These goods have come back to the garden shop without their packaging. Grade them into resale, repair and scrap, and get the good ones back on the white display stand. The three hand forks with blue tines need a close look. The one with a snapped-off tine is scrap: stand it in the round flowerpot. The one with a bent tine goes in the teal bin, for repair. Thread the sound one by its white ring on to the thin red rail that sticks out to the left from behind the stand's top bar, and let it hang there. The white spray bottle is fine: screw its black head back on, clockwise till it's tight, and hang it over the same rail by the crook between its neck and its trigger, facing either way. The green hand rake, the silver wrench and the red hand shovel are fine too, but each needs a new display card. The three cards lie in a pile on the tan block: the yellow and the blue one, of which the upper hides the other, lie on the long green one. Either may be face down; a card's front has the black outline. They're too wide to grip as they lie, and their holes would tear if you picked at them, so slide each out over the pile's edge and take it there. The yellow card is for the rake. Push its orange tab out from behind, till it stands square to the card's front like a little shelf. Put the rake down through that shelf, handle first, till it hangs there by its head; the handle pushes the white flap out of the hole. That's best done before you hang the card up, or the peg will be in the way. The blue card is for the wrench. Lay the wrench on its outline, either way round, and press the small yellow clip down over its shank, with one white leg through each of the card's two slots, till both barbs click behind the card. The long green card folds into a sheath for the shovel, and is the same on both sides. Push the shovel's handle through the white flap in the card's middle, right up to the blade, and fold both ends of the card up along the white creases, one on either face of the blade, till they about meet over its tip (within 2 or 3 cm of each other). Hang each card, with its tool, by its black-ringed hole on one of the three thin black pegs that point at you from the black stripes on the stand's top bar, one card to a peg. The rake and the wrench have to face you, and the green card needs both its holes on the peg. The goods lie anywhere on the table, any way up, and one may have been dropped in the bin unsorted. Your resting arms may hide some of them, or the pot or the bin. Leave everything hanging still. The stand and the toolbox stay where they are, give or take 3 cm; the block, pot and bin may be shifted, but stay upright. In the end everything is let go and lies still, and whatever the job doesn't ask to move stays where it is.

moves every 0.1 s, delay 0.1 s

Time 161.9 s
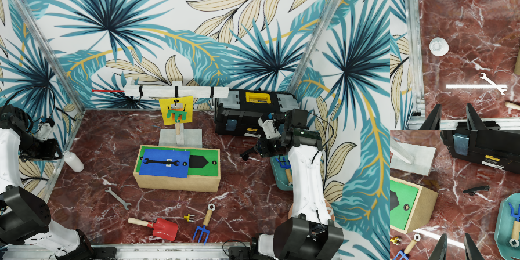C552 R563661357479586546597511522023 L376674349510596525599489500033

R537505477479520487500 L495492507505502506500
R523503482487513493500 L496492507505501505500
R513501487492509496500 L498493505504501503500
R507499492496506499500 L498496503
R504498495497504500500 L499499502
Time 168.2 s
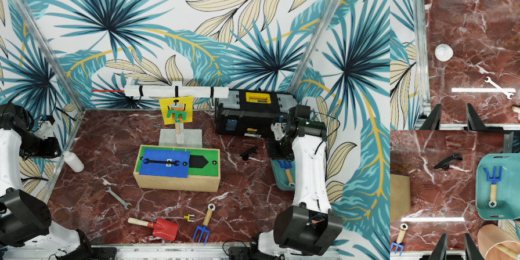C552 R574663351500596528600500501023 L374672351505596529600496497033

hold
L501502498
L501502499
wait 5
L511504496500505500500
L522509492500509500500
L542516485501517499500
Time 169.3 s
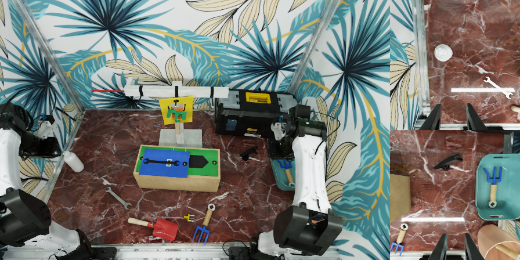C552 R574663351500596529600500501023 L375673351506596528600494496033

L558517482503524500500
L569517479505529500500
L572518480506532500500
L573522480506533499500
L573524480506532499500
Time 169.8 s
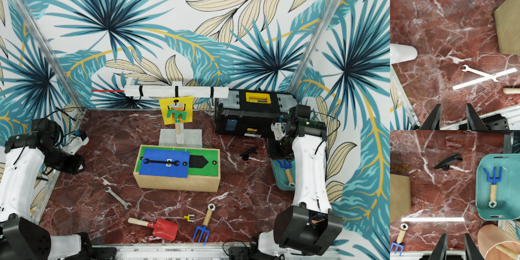C552 R574663351500596529600500501023 L400683341517596522593492463033

L573524480506532499500
L573523481506531498500
L571523482505528498500
L570524483505526497500
L571524482505526497500
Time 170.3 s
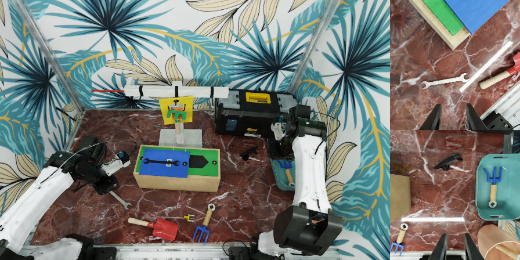C552 R574663351500596529600500501023 L431694331527595512564491424033

L571525483505525497500
L573526484505526498500
L574528484505526498500
L574527485506526497500
L575526485506526496500
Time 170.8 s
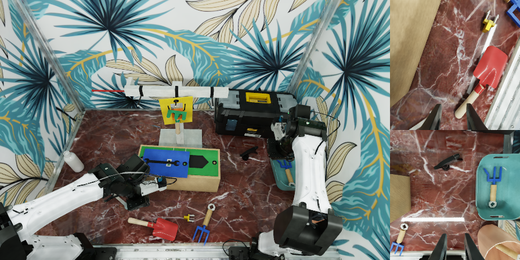C552 R574663351500596529600500501023 L461705320531595499526490404033

L569521488506523495500
L566514492506522494500
L552505497506517493500
L540501499505513493500
L523498499504508494500
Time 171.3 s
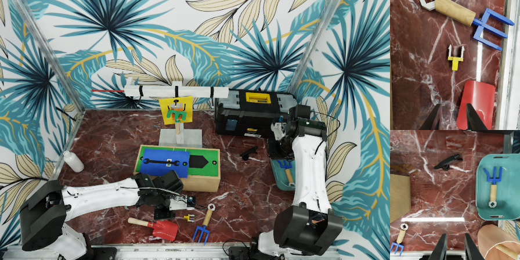C552 R574663351500596529600500501023 L484715314530595491497492400033

L514497500503505495500
L509496500502503496500
L508496500502502497500
L507497499501502498500
L506497499501502498500
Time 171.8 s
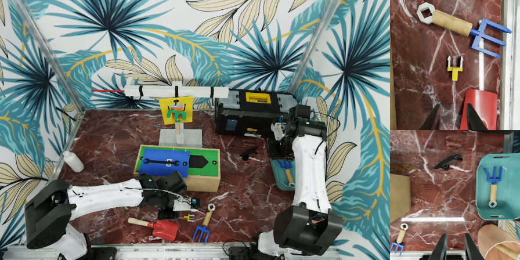C552 R574663351500596528600500501023 L488715314532594492493494400033

L506497500501502498500
L504498500
L503499500
hold
hold
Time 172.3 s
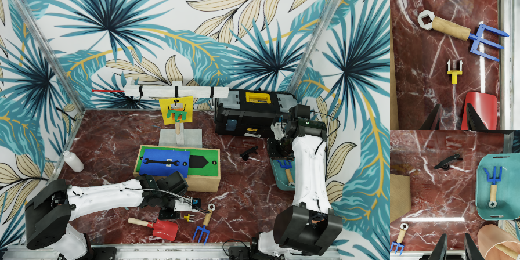C552 R574663351500596528600500501023 L489715314534594492491495401033

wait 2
L503510500
L507520500
L507520499
L505521498
L503520498500500500500
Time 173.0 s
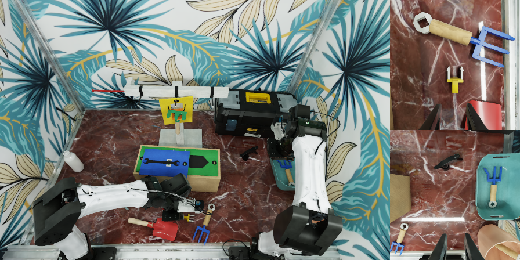C552 R574663351500596528600500501023 L492719314534594492489495401033

L502521498
L500521498
L499518498
L499515498
L498514498
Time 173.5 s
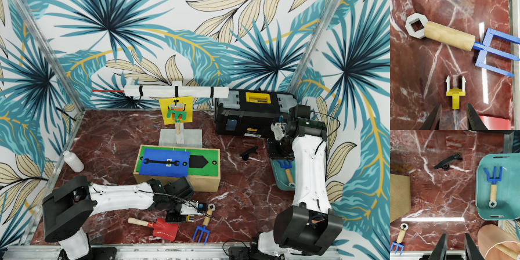C552 R574663351500596528600500501023 L495724314535593492488496401033

L497515498
L496515497
L495515497
L494512497
L493509498499498502500
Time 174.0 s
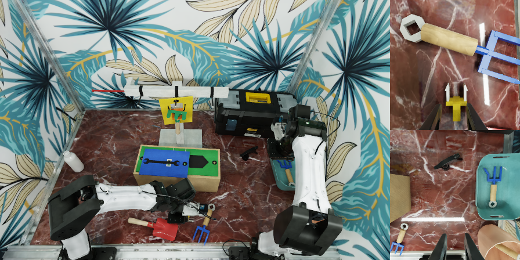C552 R574663351500596528600500501023 L497727314536593492487496401033

L493508498499498502500
L492508497499498503500
L491508497499498503500
L491508497499498503500
L492507498499498503500
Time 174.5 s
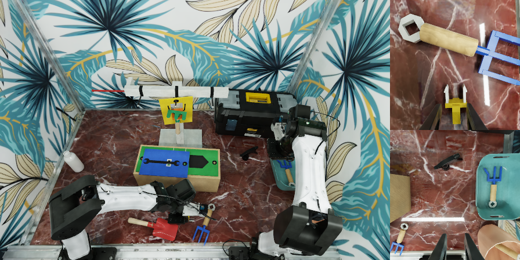C552 R574663351500596528600500501023 L496728314536593492487496401033

L496504499
L498502500
L498501501
L498501501
hold
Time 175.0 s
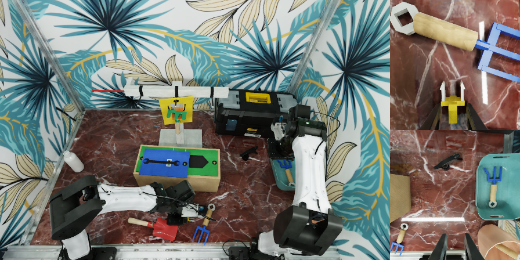C552 R574663351500596528600500501023 L495729314534594492489495401033

hold
L499500500500500500466
L499500500500500500466
L499500500500500500486
L500500500500500500493
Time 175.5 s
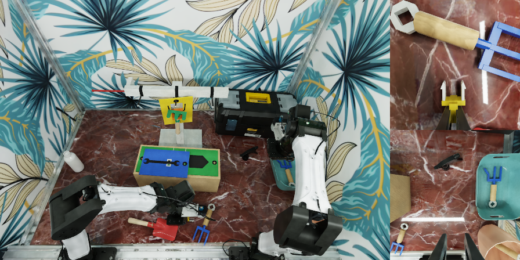C552 R574663351500596528600500501023 L495729314534594492489495401008

L499500500500500500493
L500500500500500500493
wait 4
L500488500500499499493
L500476500499498499493
L502469500499490499493
L506463501500482497493
L513466503502470496493
L514474503502460496493
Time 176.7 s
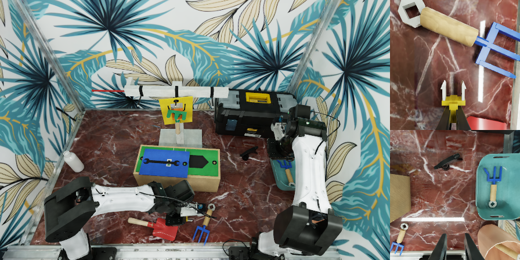C552 R574663351500596528600500501023 L493725312532594494499494400008

L514482505502453496493
L514485509502449496493
L515485511502447495493
L516486512502445495493
L512491511502445497493
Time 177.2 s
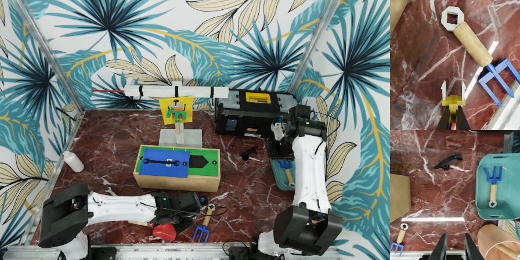C552 R574663351500596528600500501023 L497722310532594511549494413008

L508494509501445498493
L505495508502445499493
L504494508502445499493
L502496507502448500493
L500498506502452500493
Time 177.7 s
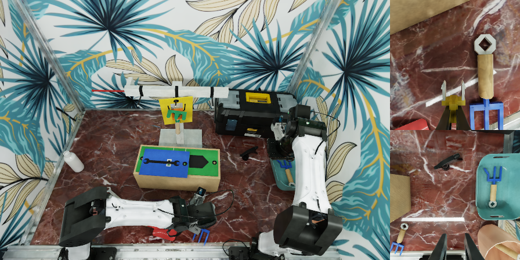C552 R574663351500596528600500501023 L502722310521594528591492458008

L495507505503464501492
L493514504503475502492
L493517504503485502492
L496517504503492501492
L498510504503496501492
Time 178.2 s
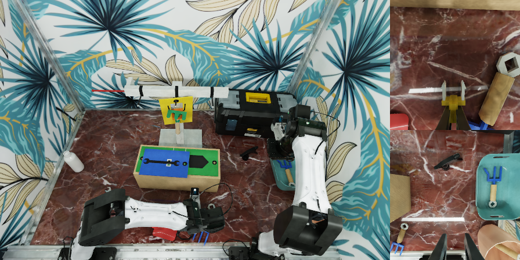C552 R574663351500596528600500501023 L502727310509594533600493493008

L499505504503498501492
L500501504503499501492
L500500504503499501492
L499500504503499501492
L499500504503499501492
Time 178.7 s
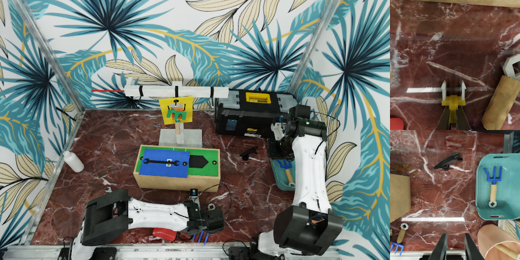C552 R574663351500596528600500501023 L502729310509594533600492496008

L499500503
L499500502
hold
L500500500501500501526
L500500500500500501526
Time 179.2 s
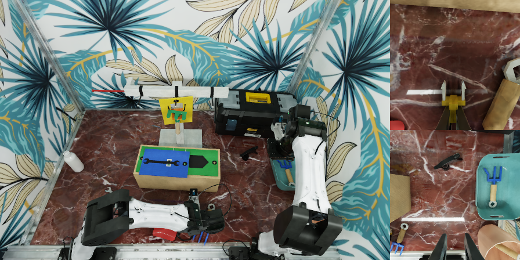C552 R574663351500596528600500501023 L502729311508593536600493496011

L500500500500500500520
L501498500
L500498500
L500498500
L500498500
L500498500
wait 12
L500487495
L499474490
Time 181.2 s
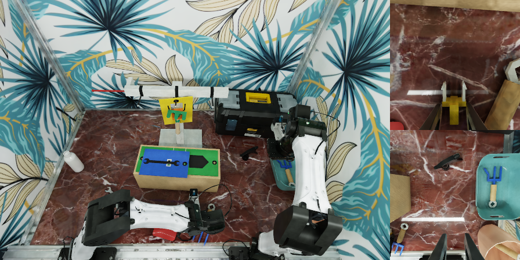C552 R574663351500596528600500501023 L501729311507593536600494496033

R487501501503501500500 L495466490499498499500
R473502502506501500500 L493463490499496498500
R451504504511501500489 L480471496498491499500
R437502506516502499489 L469480500497487500500
R432500509520505500489 L450487504495481500500
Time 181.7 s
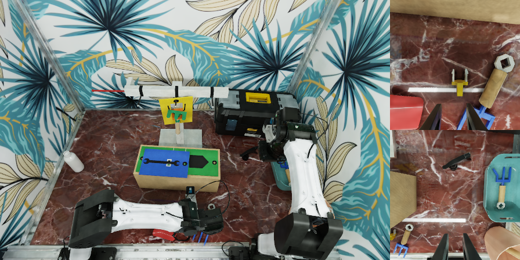C552 R564665351499595531600500503016 L499718309508593536600492500033

R434500513522508500494 L434491508494476500500
R436500516522511501490 L422492512494471500500
R436500518523512502494 L421491512495470499500
R433499519525513503500 L420496513495470498500
R430499520526513503500 L420501514495471499500
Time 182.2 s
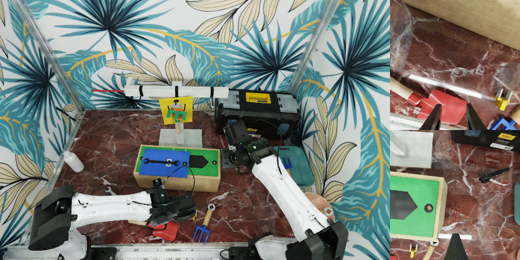C552 R533669350499587549600497506000 L472712313499595532595491530033

R428500520525513503500 L422507516494472499500
R429501520525513503500 L425510517493474499500
R443498518523512504500 L431513517492477499500
R454492518522511505500 L438513517491480499500
R471492517518510506500 L445513517490483498500
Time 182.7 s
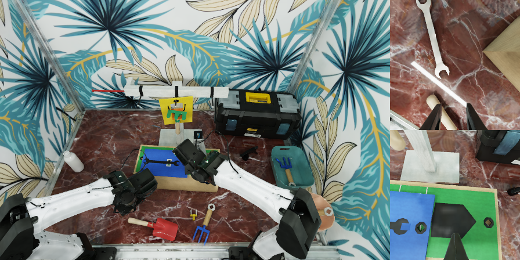C552 R504675352504575566600494501000 L440713321489596525574491567033

R480498514515508506500 L450512518490485497500
R489507510511506505500 L451511519491485496500
R494516506508504503500 L452511520490485495500
R497514503505503502500 L454511520490486495500
R497507502504502501500 L457508521492486494500
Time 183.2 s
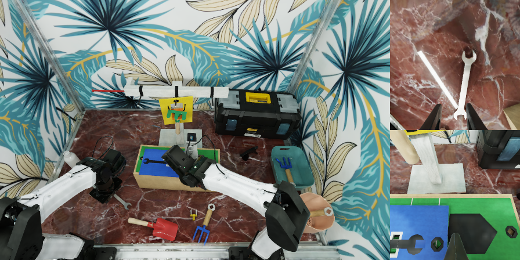C552 R499679355505568573600498495000 L416716328486599510549498587033

R496499503505501502500 L469504518495491495500
R497498502504501501500 L478503513496494495500
R498499501504501500500 L492504508497499496500
R499500500503501500500 L498504504497501497500
L501504502498502498500
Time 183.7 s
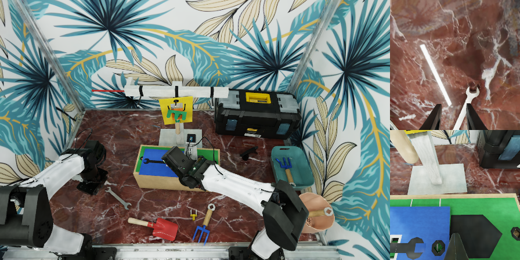C552 R498680356505566575600499494000 L405716333489599503536501593033

L501503502
L501503502
L501503502
L501503502
L500502502
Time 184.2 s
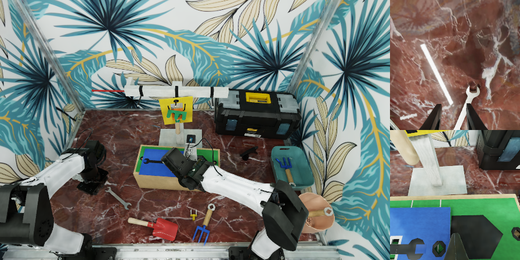C552 R498680356506565576600500493000 L405717333490600502538502593033

hold
hold
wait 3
R500505500
R500509500
R500510500
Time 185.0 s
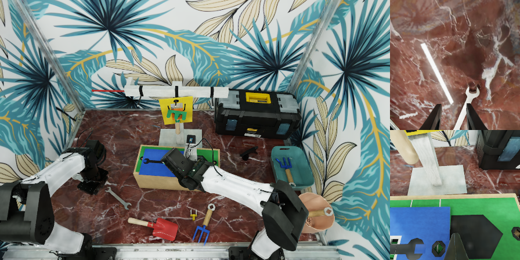C552 R498680356506565576600499493000 L405717334491600501538502593033

R498508501
R498506502
R497506502
R498507502
R498507502
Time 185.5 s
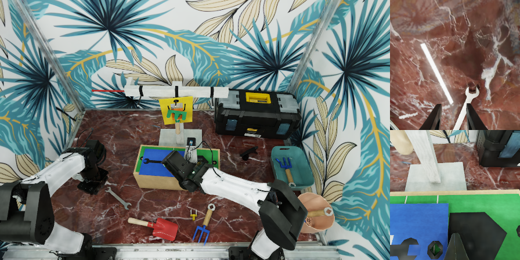C552 R498684356506565576600499493000 L405717334491600501538502593033

R498505502
R498502502
R498500502
hold
R496501501
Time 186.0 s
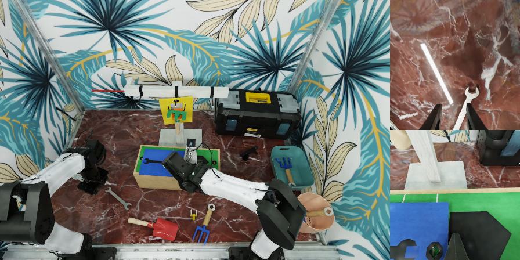C552 R498685356506565576600499493000 L405717334491600501538502593033

R493503500
R490503499
R487503498
R481503497
R476503497
R474503496497498501500
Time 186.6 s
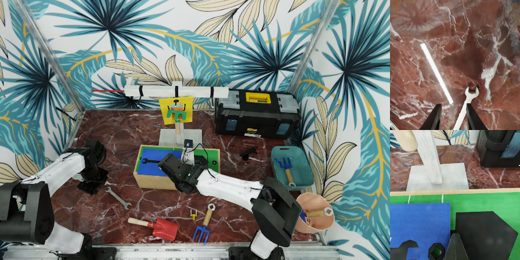C552 R495686356507562578600499492000 L405717334491600501538502593033

R475504495497499500500
R476504494497499500500
R477503494496499500500
R485504495496499499500
R487504495496499499500
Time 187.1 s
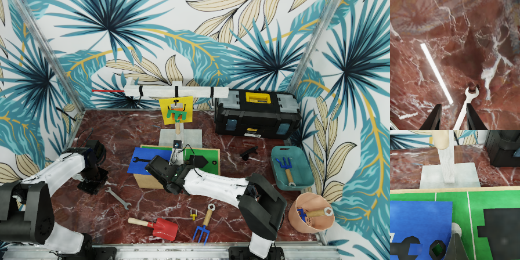C552 R485686355506562578600500493000 L405717334491600501538502593033

R488504495496499499500
R486503495496499499500
R488504495496499499500
R490504496496499499500
R491504496497499500500
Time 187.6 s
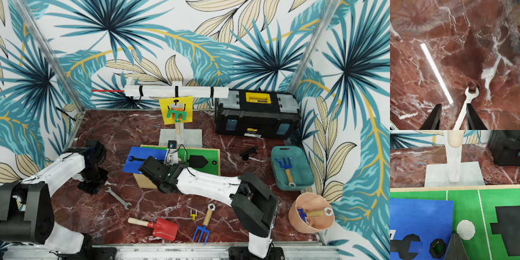C552 R481686355506562578600500492000 L405717334491600501538502593033

R489504496497499500500
R488504496497499500500
R490504496496498499500
R494504496496498499500
R496504496496498499500
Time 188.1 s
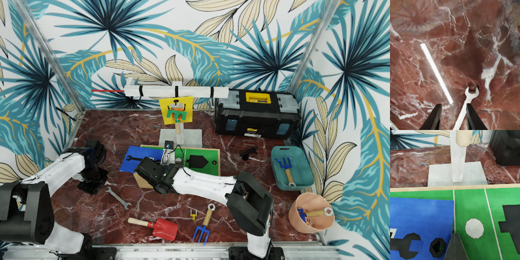C552 R478686355506562578600500492000 L405717334491600501538502593033

R497504496496498499500
R497504496496498499500
R497504496496498499500
R497504496496499499500
R497504497497499500500
R498504497
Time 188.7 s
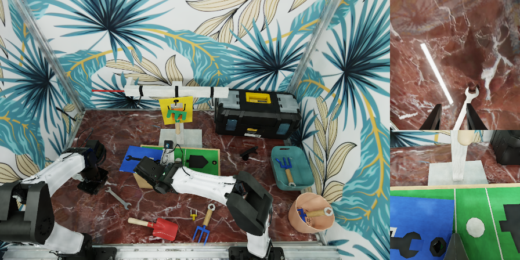C552 R478686354506563577600499492000 L405717334491600501538502593033

R499503498
R499503498
R500503498
R500503499
R500503499
R500502499
R500502499
R500502499
R500502499
R500502499
R500502499
R506500500 L498494496505499498500
R512497501 L496488492511499497500
R511497501 L496488492510498497500
R511497501 L500490494506498497500
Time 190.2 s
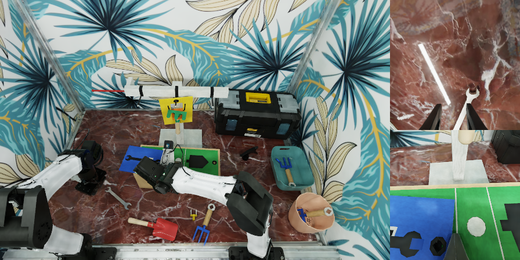C552 R478686354505564577600501493000 L404716333491599507536497593033

R512490502 L504502500497500499500
R513483503500500497500 L507510502490500501500
R514470502500501497500 L507509502491501501500
R513456503502501498500 L505503500495500501500
R514450500504502500514 L502498497
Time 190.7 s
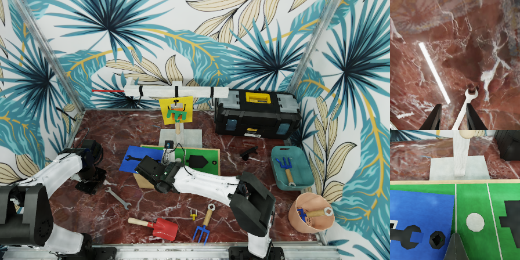C552 R478685352504568573600500495000 L404717334492600503535500594033

R514446499507503504506 L501497497
R515448489510505512505 L501497497
R513452480513506519500 L501497497
R508459480517509525507 L501498498
R501465487520512528506 L501498499
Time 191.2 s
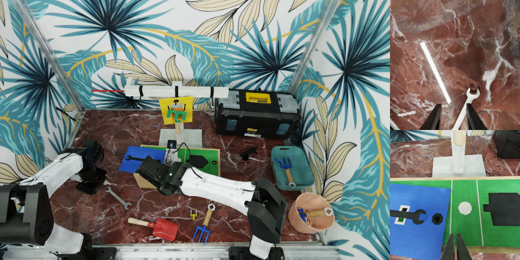C552 R481677344498569572600506497006 L404717333491600501535502594033

R487466501525516535509 L500498500
R478465510529520540506 L500498500
R473461512530520544508 L500498501
R470456512530520546505
R470458507526516546506
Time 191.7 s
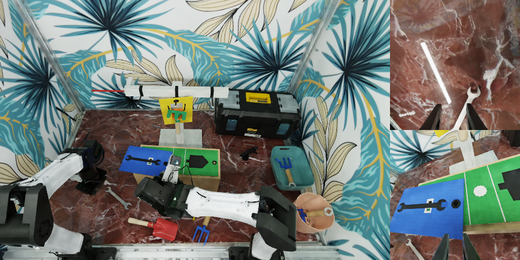C552 R474677337483552584591540493019 L404716333491600502534502594033

R472460501522513545500
R471455493518507545500
R467450488515503545500
R464451491513504542500
R464455495511506539500
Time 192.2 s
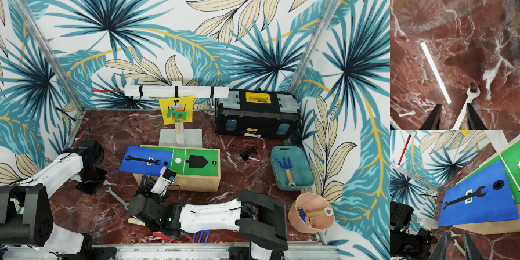C552 R459673331464528589566575503023 L404716333491600502534502594033

R466466503509512536500
R468468509507516536500
R474477513506521536500
R481487514504524535500
R490501514502527534500
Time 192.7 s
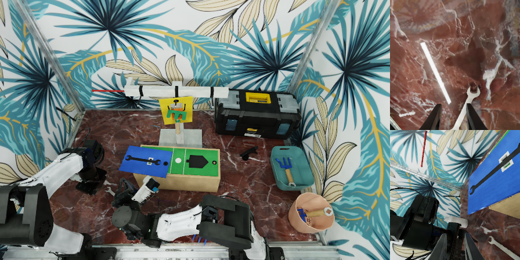C552 R440675328462510592540592506023 L404716333491600502534502594033

R495509513500528533500
R503512511499527531500
R508512510499526528500
R513505513499522523500
R514498516500519520500
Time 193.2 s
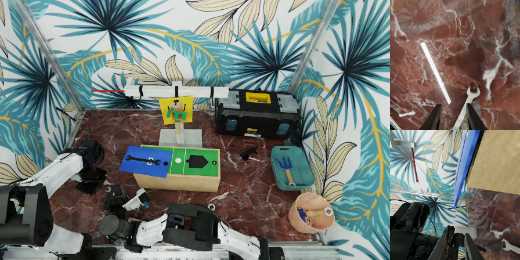C552 R432688330480503598516599501024 L404716333491600502534502594033

R514490522500515515500
R513486529500513513500
R513486532500511510500
R513487534500510508500
R512490526500509505500
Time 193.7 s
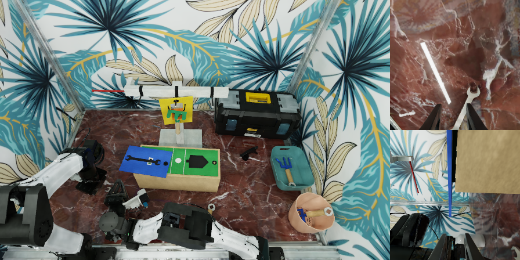C552 R433689335487501599504600500024 L404716333491600502534502594033

R509492517500508504500
R508492511500507503500
R508491509500507503500
R509490510500507504500
R509490510500507504500
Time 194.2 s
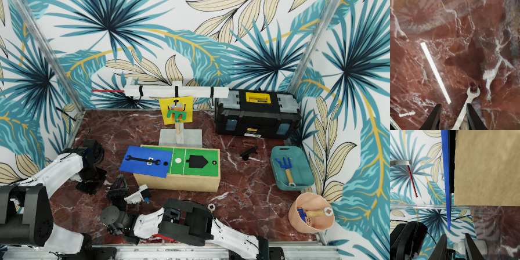C552 R433689339488501599504600499024 L404716333491600502534502594033

R508491508500507504500
R508493506500506502500
R507496505500504501500
R505498502
R502498501
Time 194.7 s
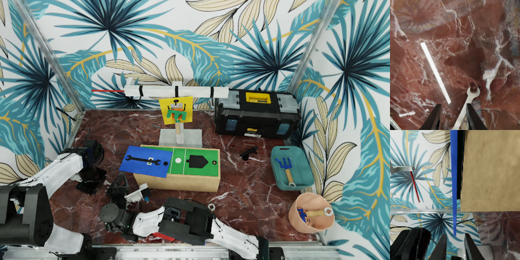C552 R435688340493501600501600499024 L404716333491600502534502594033

R501498499
hold
hold
hold
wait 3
R500497500
